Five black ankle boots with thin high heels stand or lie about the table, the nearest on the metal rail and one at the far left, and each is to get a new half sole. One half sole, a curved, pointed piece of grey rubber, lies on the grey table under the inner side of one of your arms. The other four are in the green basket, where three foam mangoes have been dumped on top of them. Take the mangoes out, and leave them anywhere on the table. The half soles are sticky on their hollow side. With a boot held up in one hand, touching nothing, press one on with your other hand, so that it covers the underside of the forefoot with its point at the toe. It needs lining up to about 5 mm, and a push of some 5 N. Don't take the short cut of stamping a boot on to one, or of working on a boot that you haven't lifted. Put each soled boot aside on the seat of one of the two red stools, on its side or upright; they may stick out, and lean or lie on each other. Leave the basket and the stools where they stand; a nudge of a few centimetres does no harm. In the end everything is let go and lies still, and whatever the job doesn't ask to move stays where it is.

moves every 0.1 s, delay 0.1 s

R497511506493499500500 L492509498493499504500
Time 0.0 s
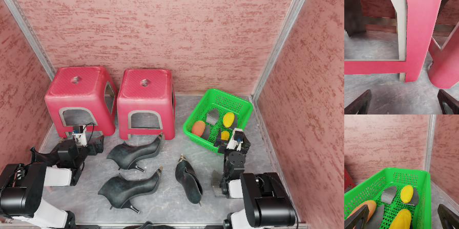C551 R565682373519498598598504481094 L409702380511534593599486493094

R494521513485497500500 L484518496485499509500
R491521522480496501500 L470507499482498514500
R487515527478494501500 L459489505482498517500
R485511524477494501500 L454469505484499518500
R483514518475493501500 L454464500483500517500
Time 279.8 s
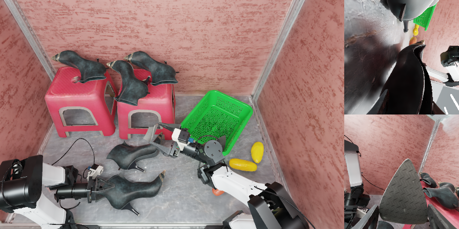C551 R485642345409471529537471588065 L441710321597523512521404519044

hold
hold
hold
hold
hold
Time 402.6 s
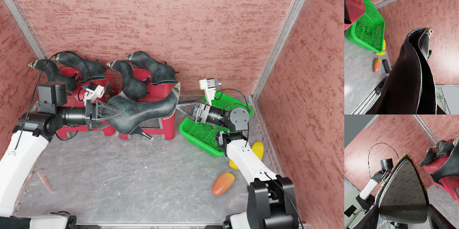C551 R504624361404480520501567575065 L458627351596522518525405480047

R504499496
R506499496
R506498497
R507498498
R507498499
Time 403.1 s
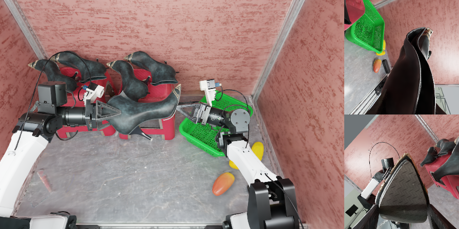C551 R504624359404480518500567574065 L458627351596522518525405479047

R507498500
R507498501
R507498502
R507498503
R506498503
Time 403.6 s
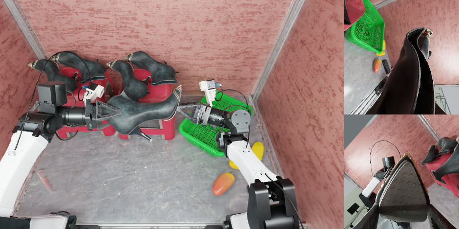C551 R504624358403481517499567574065 L458627351596522518525406479046

R506498503
R505498504
R504498503
R500500500500500500500
R500500500
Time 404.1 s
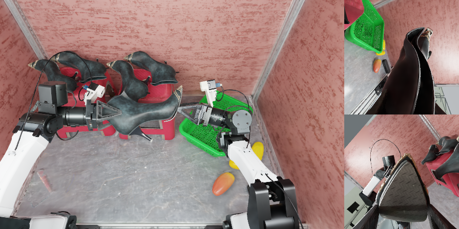C551 R505624358403481516500567575065 L459627351596522517525406479046

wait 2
R501499500
R502499499
R503500499
R503501500
R503500501
R502500502
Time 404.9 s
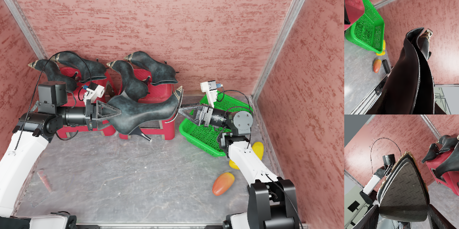C551 R506625357403482515499567574065 L459627351596522518525406479046

R501499502
R500500500500500500500
R500500500 L502501498
L502501498
R500499502 L502500498
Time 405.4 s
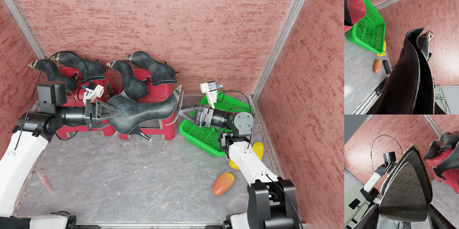C551 R506626356402483513499566575065 L458627351596522519526406480046

R500498503 L502500498
R500498504
R500498504
R503498502500501501500
R506498500
R510500498
R513503497
R513505498498502501500
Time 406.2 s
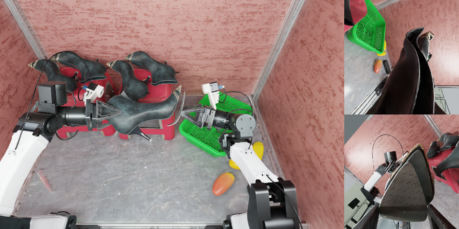C551 R508626355402483514499565576065 L458627352596523519526405481046

R512507500497502501500 L500498498
R509506503497502501500 L500497498
R507505504497502501500 L500497498
R504503505497501501500 L500497498
R502504506496501501500 L500498498
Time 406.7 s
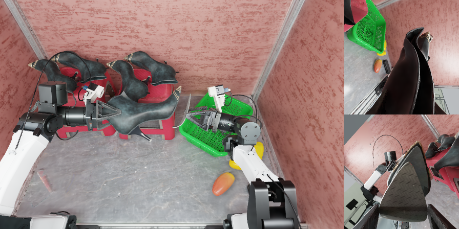C551 R512627354403483515501565576065 L458628352596523519526405481046

R502503506496501501500 L500498498
R502504507496501501500 L500498498
R502504507496501501500 L500498499
R501504507496501500500 L500498498
R501504507496501500500 L500498499
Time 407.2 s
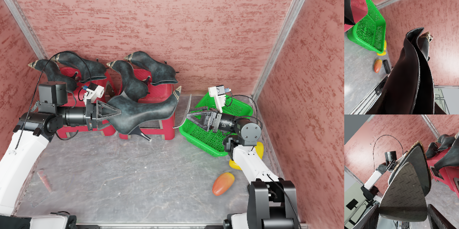C551 R512627354403483515501565576065 L458628352596523519526405481046

R501504507496501500500 L500498499
R501503505 L500498499
R500502504 L500498499
L500498499
hold
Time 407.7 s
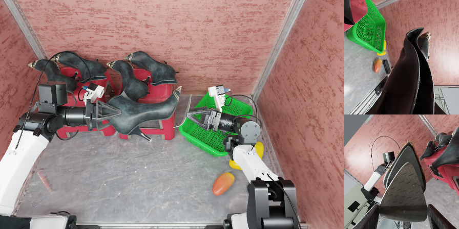C551 R512628355403484516501568573065 L458627352596523518526405481046

hold
hold
hold
hold
hold
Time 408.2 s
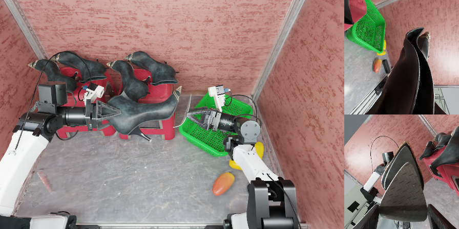C551 R512628355403484517501568573065 L458627351596522518526405481046

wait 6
R499499502501501500500
R499500505500503500500
R498501508500504500500
R498500506500503500500
R495496502
R493492498502501500500
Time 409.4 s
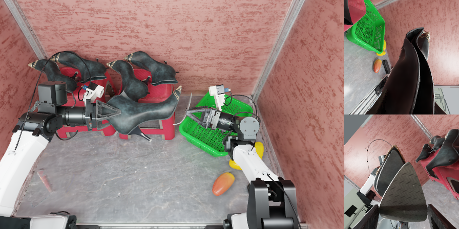C551 R512630359404484521504569572065 L458627351596522518526405480046

R491489496503501500500
R492488494504500500500
R491489496504500500500
R491491497503500500500
R490491498
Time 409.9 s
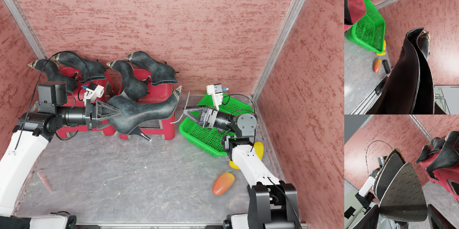C551 R510629359404483522505569572065 L458627351596522518526405480046

R491491497
R491489496504499499500
R491489495504498499500
R490489494504498499500
R490489493504497500500
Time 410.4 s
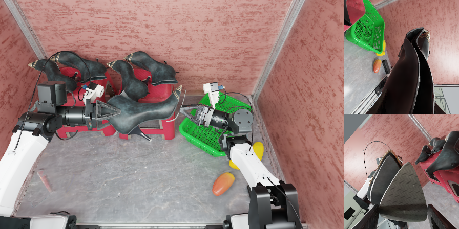C551 R507628360404484523506569572065 L458626351596521518525405479046

R490488492505495499500 L500503501
R491488492505494499500 L500503501
R490490493505493499500 L499503501
R489492494505491498500 L499504501
R487493493505490498500 L500504501
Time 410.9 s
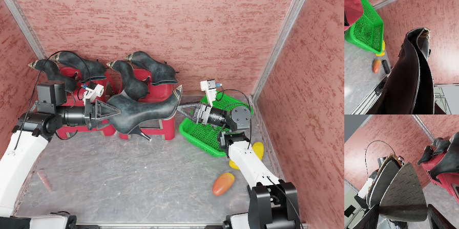C551 R504626361403484520504568574065 L458626351596521518525406478046

R489493492505490498500 L500504501
R487492490505490498500 L501504500
R486490489506489498500 L502504499
R486489488506489498500 L502503498
R484489487507488498500 L503503498
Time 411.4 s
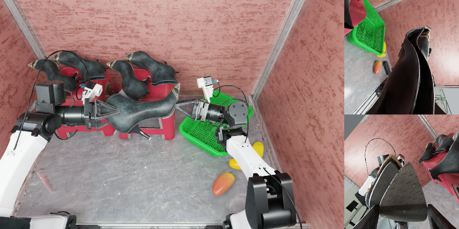C551 R503626363402485515501567574065 L457626352596522520526406479046

R482489486507487498500 L503504498
R482489485507487498500 L504504498497501501490
R481489484507487498500 L504504498497502500490
R480488482507486498500 L505505497497502500490
R479489481507486498500 L505505496497503500490
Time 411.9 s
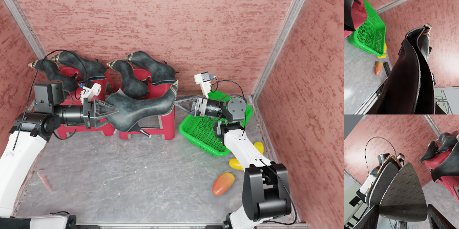C551 R502625365402486510498566575065 L457625352595522522526406478046

R478489481507486498500 L505506496496503500490
R477490481507487498500 L506507497496503500490
R478491480507487498500 L506507497496503500490
R500500500500500500500 L507507496496503500490
R500500500 L507507496496503500490
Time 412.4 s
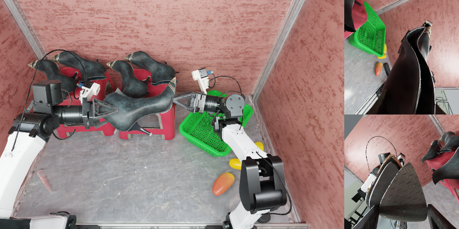C551 R501624368401486506495565576065 L456625352595522522527406478046

R499500498 L507507497496503500490
R497500497 L506507497496503500490
R496499496 L505506497496503500490
R496499495 L504506498497503500490
R495498495 L503505499497503500490
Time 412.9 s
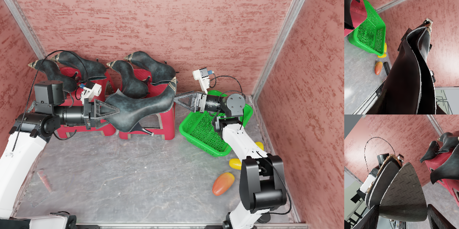C551 R502624368401487507497565576065 L457626352595522521527406479046

R495498494 L503505499497502500490
R495498494 L503505499498502500490
R495498494 L503505499498502499490
R495497494 L503504499498502499490
R498498492 L503504499498502500490
R501499491 L503505499498502500490
R508502487 L503504499498502499490
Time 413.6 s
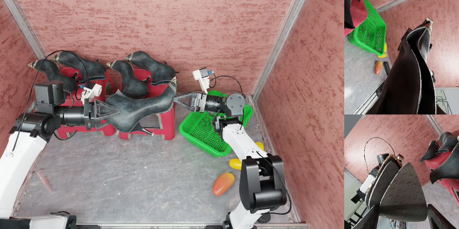C551 R502625369401487507497566575065 L457626352595523521527406479046

R515503484 L502504499498502499490
R519504480502499501500 L500503500
R520503478 L496500501500501500490
R514502478503499501500 L490498501502499500490
R505501477504499501500 L488496501505498501490
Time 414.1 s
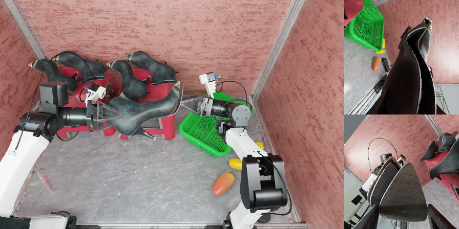C551 R507626366402484509496566575065 L459627349596522515525405481046

R496499477505499500500 L482494502507496502490
R491495477506500501500 L479491500509496503490
R486490479507501501500 L479486495511498502490
R482491481506502501500 L479482491513500501490
R482493485505502501500 L479481488514501500490
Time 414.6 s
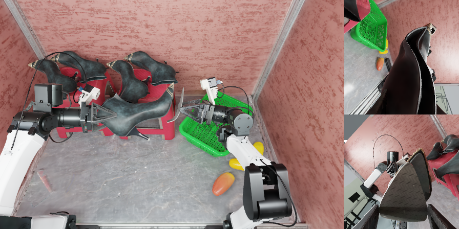C551 R506624358402482507495560580065 L454628349595524518528406478046

R482495488505503501500 L479481485513501500490
R483495491505502500500 L481480483513501500490
R484495491504502500500 L482479481513501499490
R486494491505501499500 L485480481512501498490
R487490490506501499500 L486481481511501498490
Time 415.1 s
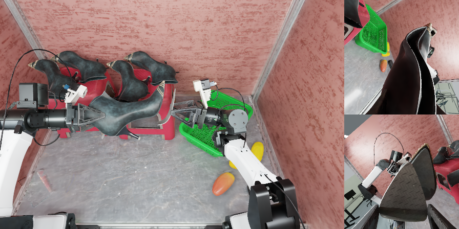C551 R498620352402481507496553585065 L446624346595523522529410467046

R489488491506500499500 L489481481511501498490
R491486491506499499500 L491479481511501497490
R493487492506499499500 L494482484508501497490
R495490492505499499500 L495484486507501497490
R497492492504499500500 L497485488506501497490
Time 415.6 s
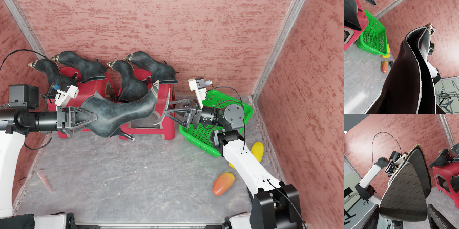C551 R495618351402482507497548587065 L443621343595522523530413461046

R498493492503499500500 L498486490505500497490
R499493492 L498487491504500497490
R499493491 L498487492504500497490
R499492491503498500500 L498489493503500497490
R499493492503498500500 L499491494502500498490
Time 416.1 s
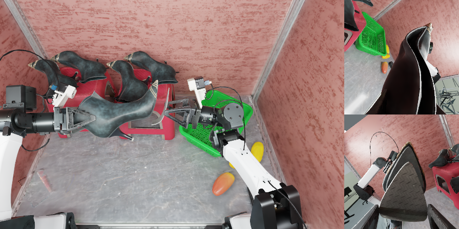C551 R495618351402482507497548588065 L442620342595520524529414459046

R499495495 L500493495
R499499497 L500495497
L500497499
hold
hold
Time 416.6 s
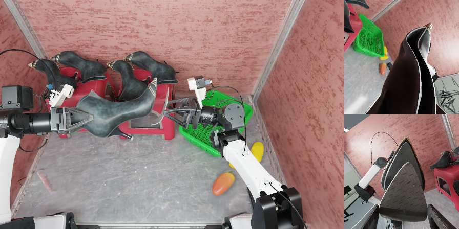C551 R494616350402481506496546589065 L442617340595518524527414456046

hold
hold
hold
hold
hold
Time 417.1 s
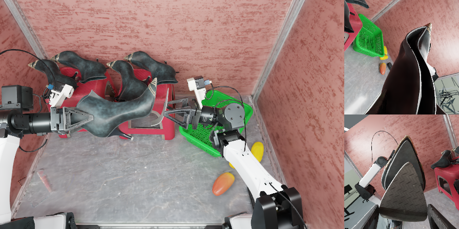C551 R494616349402482505496546589065 L442617340595518524527414457046

R499499501
R498498502
R496496504501498499500
R494494507502498499500
R492495510
R490500513
R490503512497500498500
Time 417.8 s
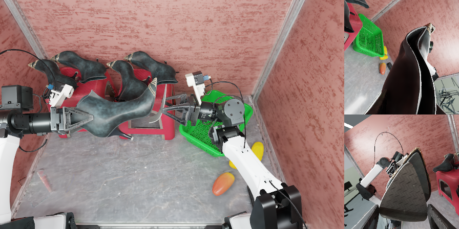C551 R493612349402482502494541591065 L442617340595518524527414457046

R490504510497500499500
R492504508
R493504507 L499502501
R496502507 L499502501
R497501507 L499502501
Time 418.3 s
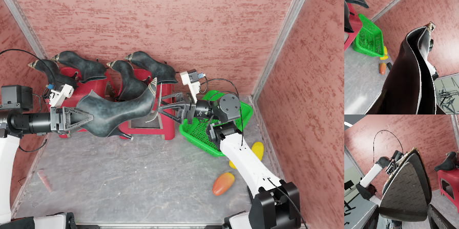C551 R490612350401483500493543590065 L442617340595518524527414457046

R498501507 L499502501
R498501507 L499502502
R498501506 L499501502
R498501505
R499501504
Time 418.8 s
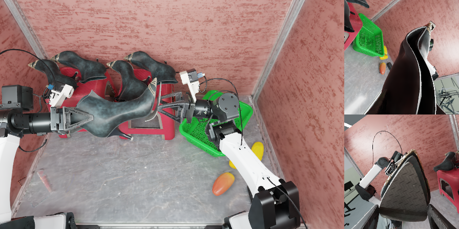C551 R489612351401483501493543590065 L442618340595518524527414457046

R500500502
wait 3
R500501501501499499500
R499502502501498498500
R497501503
R495502503
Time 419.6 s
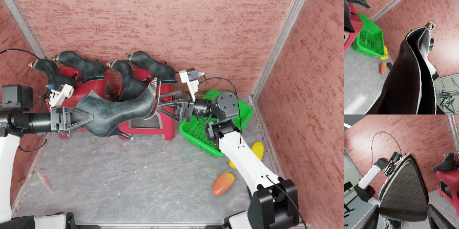C551 R489612352401483501494543590065 L442617340595518524527414457046

R493501501
R492499499500497499500
R492498499500496499500
R492498499500496498500
R491497498501495498500
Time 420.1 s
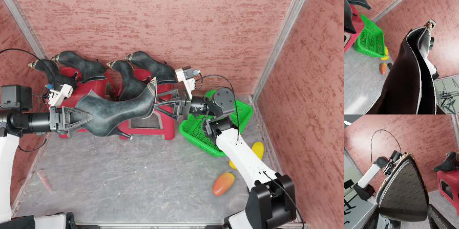C551 R486612353401484498492542590065 L441617341595518525528414457046

R491497497501495498500
R489497496501494498500
R488498495501494498500 L502501499
R487498494502493498500 L502501499
R485499492501493498500 L503502498
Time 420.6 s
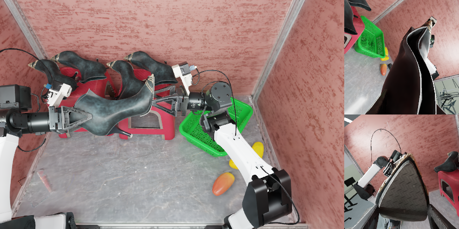C551 R485610355401486496490542590065 L441617341595518526528414457046

R500500500500500500500 L503502498
R500500500 L504503498
L504503497
L504503497
R500501498 L504503497
R500500498 L504503497
R502501497 L504503497
R503501496 L504503497
R504501496 L504503497
R505502495499501501500 L504503497
